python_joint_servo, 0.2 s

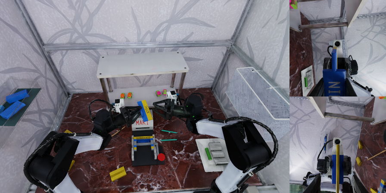R joints 15 96 48 49 -58 83, 366 -58 250, 28 96 0, 11 -4 -99, 45. L joints -25 96 41 62 35 -89, 356 22 245, 47 -88 7, -10 3 99, 29. Camera -116 22 828, 70 -4 -72, -6 -100 0
right.servo_j([0.255, 1.677, 0.836, 0.849, -1.011, 1.441])
right.gripper.move(0.045)
left.servo_j([-0.434, 1.684, 0.710, 1.077, 0.610, -1.559])
left.gripper.move(0.029)

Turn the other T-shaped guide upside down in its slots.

right.gripper.move(0.046)
left.servo_j([-0.437, 1.683, 0.708, 1.078, 0.602, -1.556])
left.gripper.move(0.019)
